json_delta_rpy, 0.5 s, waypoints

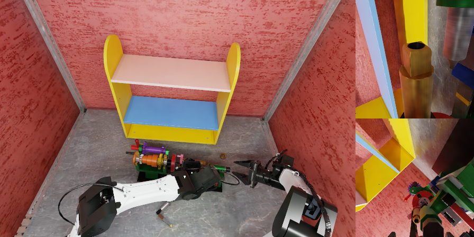R 318 -289 150, 45 82 -35, -69 8 -72, 44. L 327 -86 167, 86 3 -51, -51 4 -86, 18. Camera -60 -33 882, 66 0 -75, 4 -100 3

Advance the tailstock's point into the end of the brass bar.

{"right": {"position": {"x": -8.9, "y": 21.6, "z": -8.0}, "rotation": {"roll": 0.4, "pitch": 1.6, "yaw": 1.6}, "grip": 0.47}, "left": {"position": {"x": 0.0, "y": 0.0, "z": -10.0}, "rotation": {"roll": 0.3, "pitch": 0.1, "yaw": -0.1}, "grip": 0.00}}
